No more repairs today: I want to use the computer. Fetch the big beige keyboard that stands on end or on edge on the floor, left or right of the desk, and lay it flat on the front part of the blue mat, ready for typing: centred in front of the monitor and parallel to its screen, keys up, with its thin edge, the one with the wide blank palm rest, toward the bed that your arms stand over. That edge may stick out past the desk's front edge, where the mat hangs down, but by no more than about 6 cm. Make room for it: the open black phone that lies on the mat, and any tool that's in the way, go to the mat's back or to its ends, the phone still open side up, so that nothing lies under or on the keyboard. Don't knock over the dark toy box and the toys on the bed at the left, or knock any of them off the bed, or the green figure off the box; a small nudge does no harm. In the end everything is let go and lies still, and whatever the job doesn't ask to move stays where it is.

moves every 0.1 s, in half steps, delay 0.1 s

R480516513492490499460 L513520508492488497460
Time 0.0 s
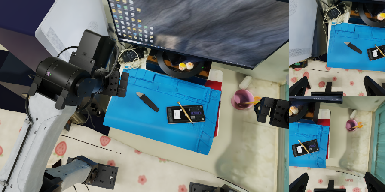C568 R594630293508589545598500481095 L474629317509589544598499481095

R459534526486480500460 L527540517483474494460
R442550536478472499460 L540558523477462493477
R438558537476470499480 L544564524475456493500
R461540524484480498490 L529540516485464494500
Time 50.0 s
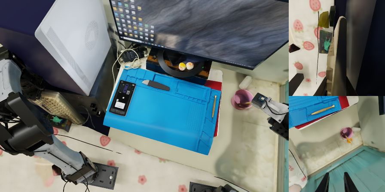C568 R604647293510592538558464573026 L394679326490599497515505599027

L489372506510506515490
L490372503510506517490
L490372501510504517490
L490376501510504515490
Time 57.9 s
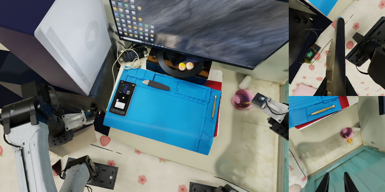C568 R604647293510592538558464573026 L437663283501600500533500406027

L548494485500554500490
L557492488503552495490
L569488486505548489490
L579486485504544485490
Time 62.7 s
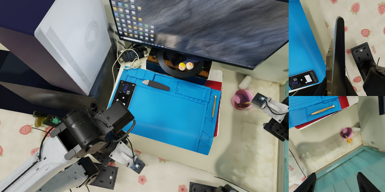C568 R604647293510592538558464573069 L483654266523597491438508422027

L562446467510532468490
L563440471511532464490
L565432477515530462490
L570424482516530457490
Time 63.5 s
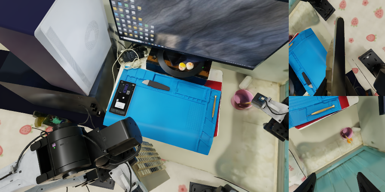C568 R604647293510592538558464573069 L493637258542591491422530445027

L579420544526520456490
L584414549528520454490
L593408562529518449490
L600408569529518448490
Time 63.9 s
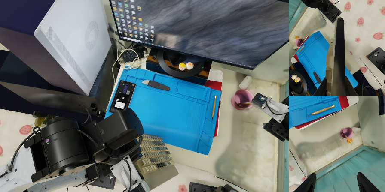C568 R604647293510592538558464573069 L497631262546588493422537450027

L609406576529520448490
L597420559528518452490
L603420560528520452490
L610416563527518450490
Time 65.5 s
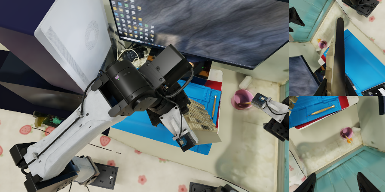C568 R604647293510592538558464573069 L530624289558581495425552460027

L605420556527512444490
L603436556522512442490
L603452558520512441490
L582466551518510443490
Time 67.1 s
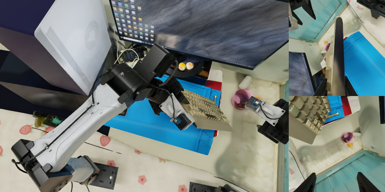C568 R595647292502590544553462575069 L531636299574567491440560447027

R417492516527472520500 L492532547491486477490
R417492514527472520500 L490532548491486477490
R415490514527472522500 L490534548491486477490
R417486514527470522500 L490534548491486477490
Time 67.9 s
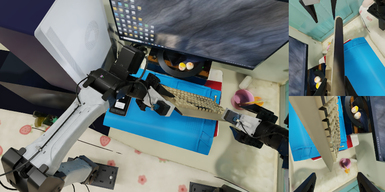C568 R574646292476577559541453578069 L522639305585552491457558430027

R448492507516482516500 L500534540498492486490
R463490507514486512500 L505530536501494490490
R469488506512488512500 L507530535503494492490
R471490508512490511500 L507528533505494491490
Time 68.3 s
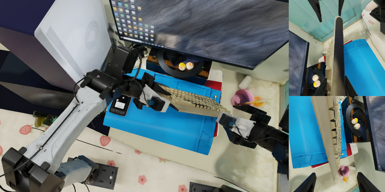C568 R569645292468573561538450578069 L520641307587548491462555426027

R468494504510490511500 L505530534505494491490
R468494504510490511500 L507530533505494491490
R472492504510492513500 L507530533505496491490
R473494506510492513500 L505530534505496491490
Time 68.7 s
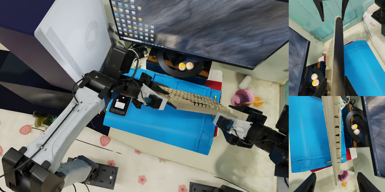C568 R565645292464570562535449578069 L519641308589545491465554423027

R475492506508492511500 L506528531507496493490
R480492505505494509500 L510528529509496495490
R487492506505496507500 L512526527512498496490
R491494505503498508500 L510526529512498496490
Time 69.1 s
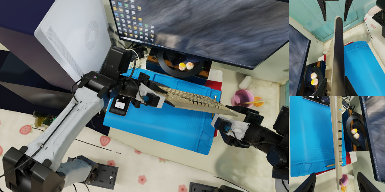C568 R563645292461568562534448578069 L518642308590543491467552421027

R491496505503498508500 L510524529512498496490
R492496503503498506500 L512524529512498496490
R492496503503498506500 L512526527512498496490
R492498503503498506500 L512526527512498496490
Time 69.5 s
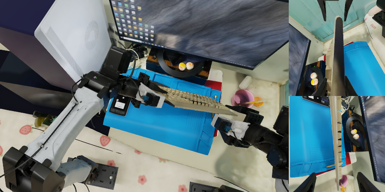C568 R563645292460567563534447578069 L518642308590543491467552421027

R492498503503498506500 L512524527514498496490
R492496503503498506500 L512524527514498498490
R492496503503498506500 L512524527514498498490
R492496503503498506500 L512524527514498498490
R492496503503498506500 L512524527514498498490
R492496503503498506500 L512524527514498498490
R478506517499492510500 L512524527514498498490
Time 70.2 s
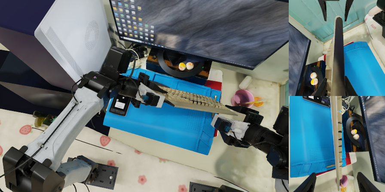C568 R563645292460567563534447578069 L518642309590542491468552421027

R467516527496488513500 L512522527514498498490
R469518526494488513500 L510520525512498498490
R477520525497494508500 L512518525512498500490
R483520525 L510518525512498500490
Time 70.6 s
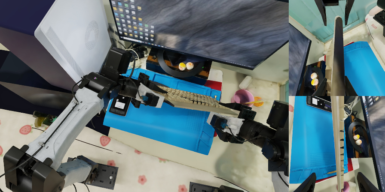C568 R559648296453567558532451581069 L518643309591541491468554422027

R481514523 L511516523512498500490
R491510519 L509516523510498501490
R497512521 L509514521510498501490
R499514518 L507512521510498503490
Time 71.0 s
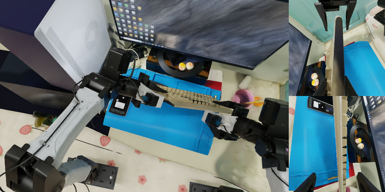C568 R555649297451565558531450581069 L519643309591541491468554422027

R497516519 L507512519510498503490
R499518518498506498500 L507512519510498503490
R501518520498506498500 L507512519510496503490
R502518518498506498500 L507512519510496503490
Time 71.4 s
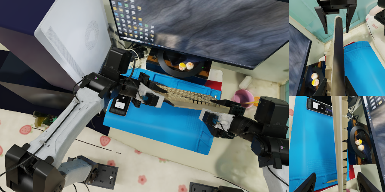C568 R553651299450564558531451581069 L519643309591541491468554422027

R504514516497506496500 L507512519510496503490
R506510511499506496500 L507512519510498503490
R507508509499506496500 L507512519510498503490
R509508507 L507512519510496503490
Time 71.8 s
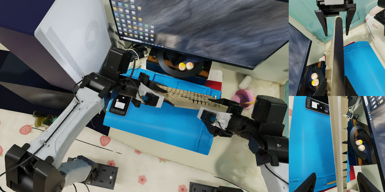C568 R553652300450564558532451581069 L519643309591541491468554422027

R507506505 L507512519510496503490
R507506505 L507512519510496503490
R507506505 L507512519510498503490
R507506505 L507512519510498503490
R507506505 L507512519510496503490
R507506505 L507512519510496503490
R507506505 L507512519510498503490
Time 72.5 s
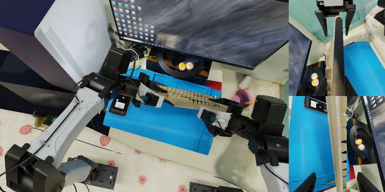C568 R554652301451565559532451581069 L519643309591541491468554422027

R505504503 L507512519510498503490
R502504502 L507512519510496503490
L507512519510496503490
L507512519510496503490
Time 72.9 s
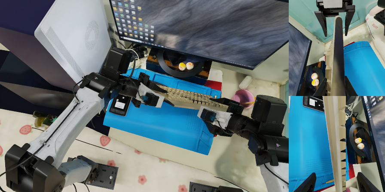C568 R554652301453565559533450580069 L519643309591541491468554422027

L507512519510498503490
L507512519510498503490
R500502500498500500460 L507512519510498503490
R500502500498500500460 L507512519510496503490
R500502500500498500460 L507512519510496503490
R500498500500500500469 L507512519510496503490
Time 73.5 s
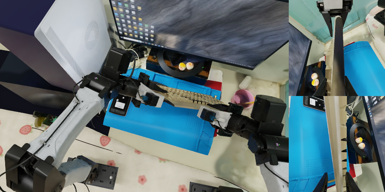C568 R554653300452566558533452581025 L519643310591541491469554422027

R501496504502500500476 L507512519510498503490
R501496504502500500476 L507512519510498503490
R501496504502500500476 L506512517510498503490
R501496504 L507512519510498503490
R501496504 L507512519510498503490
R501496504 L506512517510498503490
R501496504 L506512517510498503490
R501496504 L507512519510498503490
R501496504 L507512519510498503490
R501496504 L507512519510498503490
R501496504 L506512517510498503490
R501496504 L506512517510498503490
R501496504 L507512519510498503490
R501496504 L507512519510498503490
R501496504 L507512519510498503490
R501496504 L507512519510498503539
R500494502 L506512517510498503539
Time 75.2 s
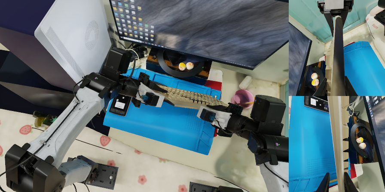C568 R554653300452566558533452581025 L519643310591541492469554422033

R500494502 L506512515508498503531
R500494502
R502494502 L469486496
R502494502 L443476494
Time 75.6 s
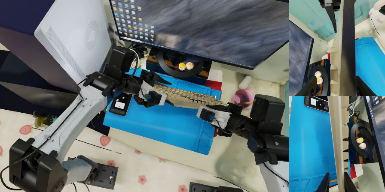C568 R554653301452566558532452582025 L520645313591542495469559425064

R502492502 L421462485494496503500
R502492502 L412444474494490503500
R502492502 L415438455492490503500
R489494512497502494490 L421438442491480505500
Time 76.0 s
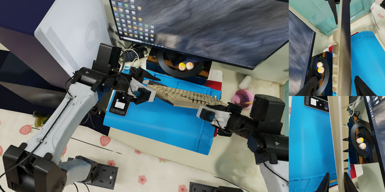C568 R553653301452566558532452582025 L508642315589546502472558424064

R477494523490506487490 L423448442487470508500
R468494533485508480490 L424468450481460509500
R467492537483512480490 L424490462475452510500
R473492536483516480490 L422514478471446508500
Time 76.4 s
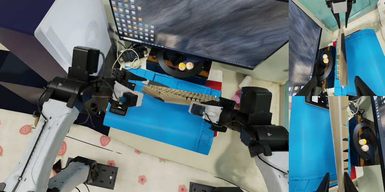C568 R548654305459575551526456586025 L498633311586547518483560422064

R477490536485518480490 L424524488469444506500
R479488535485518480490 L423526495472444504500
R481486535485518478490 L423524497476444501500
R485484534485518478490 L423524495478444499500
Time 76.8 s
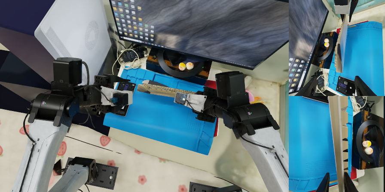C568 R541655311471585544524463590025 L486636312577552536504553415064

R487484534487518478490 L422522493480444499500
R493480533489518477490 L424520490483444496500
R495478535489518477490 L425522486485444496500
R501476536488518475490 L428524476487444496500
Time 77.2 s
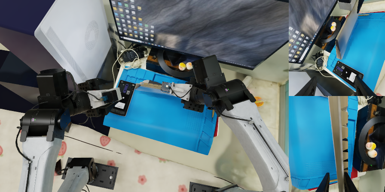C568 R535658318482592534524471592025 L474640312564555553528548417064

R503474534490516475490 L431520469491444495500
R511470521497512480490 L452514472491460495500
R516468514500510482490 L460514471493464493500
R518464512501508482490 L465514468493468493500
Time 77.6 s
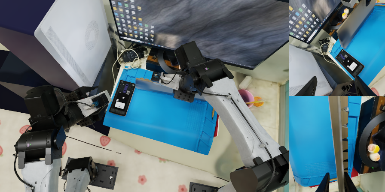C568 R533660323492596526527477594025 L466641309551554567545550426064

R516464516501508482490 L467522466491468493500
R518466514501506482490 L473516465491472495500
R521466509504504483490 L484514472491480493500
R525468507506504483490 L489514479489486493500
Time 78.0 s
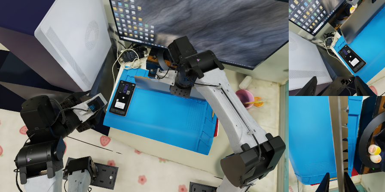C568 R531662326497598521528481594025 L461642306542553574555550433064

R525470505506504483490 L494514483491490493500
R525472505504504483490 L498512482491494495500
R527474504504504483490 L498510482491494495500
R527474504504504483490 L500508482493496495500
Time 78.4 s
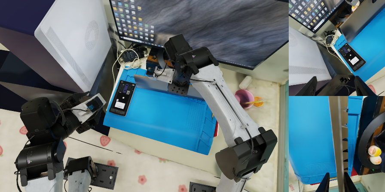C568 R531663328499598519528482594025 L461643306541554574556549433064

R529474502506502485490 L500508484493496495500
R528474500506502485490 L500506484493496495500
R528476500508502485490 L500506484493496495500
R528476500508502485490 L500506484493496495500
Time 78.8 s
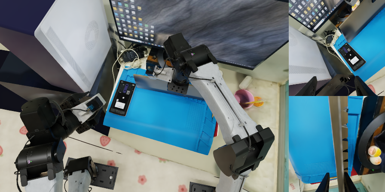C568 R530663328500598519528482594025 L461643306541554574556549433064

R530476500508502485490 L500506484493496495500
R530476500508502485490 L500506484493496495500
R528476500508502485490 L502504486495496495500
R528476500508502485490 L502502488
R528476500508502485490 L503500494
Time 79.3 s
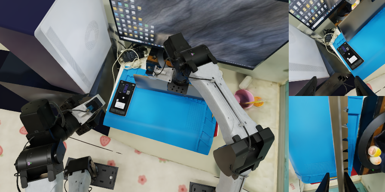C568 R530663328500598519528482594025 L460643305540555573558546433064

R530476500508502485490 L501502496
R530476500506502485490
R528476500506502487490
R528476500506502487490
R528476500506502487490
R528476500506502487490
R530476500506502487490
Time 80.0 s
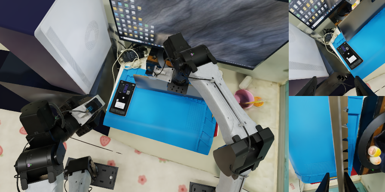C568 R531662328501598519528482594025 L460643304540555573559546433064

R526478498506502487490
R518480500505502491490
R516482498505502493490
R516482500505502493490
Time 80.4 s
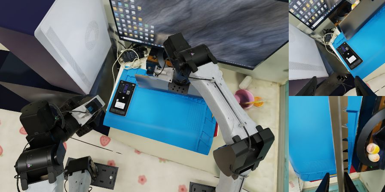C568 R532662328503598520528480594025 L460644304540555573559545433064

R514484498505502493490
R514484498505502493490
R514484500505502493490
R516484500505502493490
R516484500505502493490
R516484500505502495490
R516482500505502495490
R514484498505502493490
R512484498505500493490
R514484498505502495490
R516482500505502495490
R513494492512500496490
R508506485518500498490
R507516479524498499490
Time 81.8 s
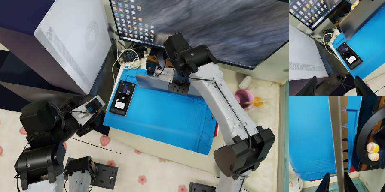C568 R533663327503598522528478593025 L461644304541555573559545433064

R501520480528498500490
R499524480528500498490
R495530480528498496490
R493534481529500494490
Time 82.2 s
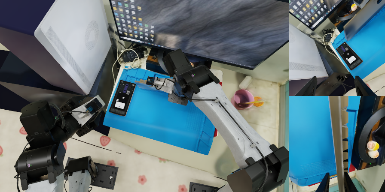C568 R532664322505593536526464590025 L461644304541555573559545433064

R493536481529500494490
R493538481531500492490
R491538481531500490490
R493540481531500490490
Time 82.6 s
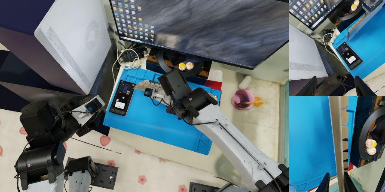C568 R531667316508586550524449583025 L461644304541555573559545433064

R494540483531500488490
R492540483533500487490
R492540483533500487490
R492540483533500489490
